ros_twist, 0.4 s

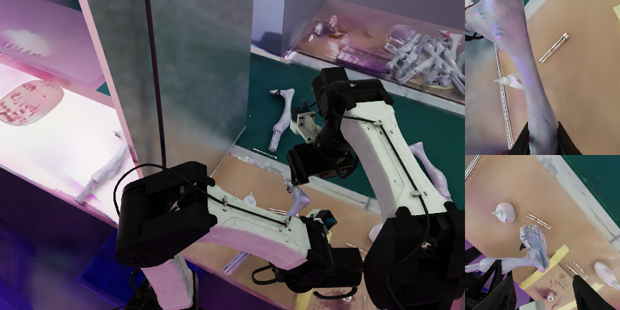R 316 54 184, 6 18 -98, 72 -69 -8, 65. L 212 83 83, 56 46 -68, -22 -71 -67, 26. Camera -161 -20 809, 56 29 -77, 46 -89 0

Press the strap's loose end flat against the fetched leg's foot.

right_twist: {linear: {x: 0.001, y: -0.001, z: 0.001}, angular: {x: 0.00, y: 0.00, z: 0.00}}
right_gripper: {position: 0.066}
left_twist: {linear: {x: 0.000, y: -0.002, z: 0.001}, angular: {x: 0.00, y: -0.02, z: 0.00}}
left_gripper: {position: 0.000}
